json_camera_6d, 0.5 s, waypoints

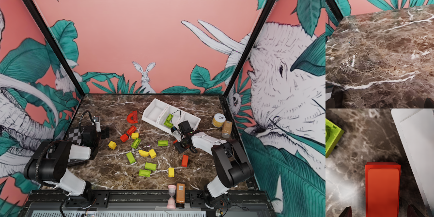R 108 234 922, -19 40 90, 81 -46 38, 55. L -404 116 940, -21 -42 88, 97 3 25, 91. Camera 887, 1 -63 -77
{"right": {"position": [0.108, 0.234, 0.922], "rotation": [-0.562, -0.792, 0.239, 0.805, -0.458, 0.377], "gripper": 0.055}, "left": {"position": [-0.404, 0.116, 0.940], "rotation": [0.132, -0.905, -0.404, 0.968, 0.029, 0.250], "gripper": 0.091}}

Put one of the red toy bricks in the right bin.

{"right": {"position": [0.109, 0.238, 0.928], "rotation": [-0.557, -0.789, 0.261, 0.812, -0.450, 0.372], "gripper": 0.055}, "left": {"position": [-0.404, 0.116, 0.940], "rotation": [0.132, -0.905, -0.404, 0.968, 0.029, 0.251], "gripper": 0.091}}
